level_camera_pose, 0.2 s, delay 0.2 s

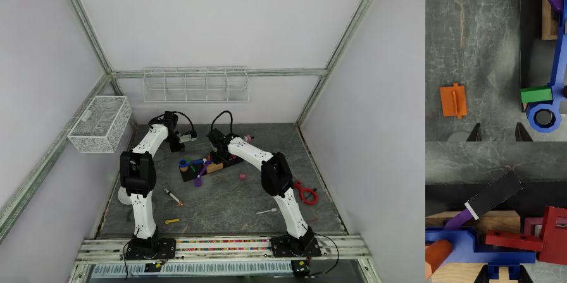R 43 803 526, -10 96 24, 93 0 37, 26. L -162 745 568, 24 94 24, 34 15 -93, 33. Camera 871, 1 77 64, 100 -1 0
R511701381490596524593500537026 L460686392524594524534515407033

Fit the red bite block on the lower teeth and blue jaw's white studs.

R511697381492597523593499537014 L459686392524594524534515407032
